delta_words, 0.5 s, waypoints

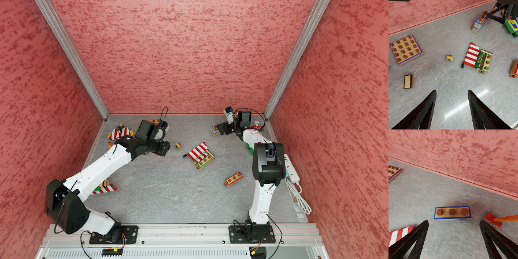R 194 782 682, -38 58 72, 89 2 45, 91. L -140 695 468, 31 79 54, 89 -4 -45, 57. Camera 893, 1 77 63, 100 -1 0

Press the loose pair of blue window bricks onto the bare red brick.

R left 5 away 3 tipaway 1 ccw 1 open 1 L left 7 down 4 near 4 tipaway 1 tipright 1 open 1
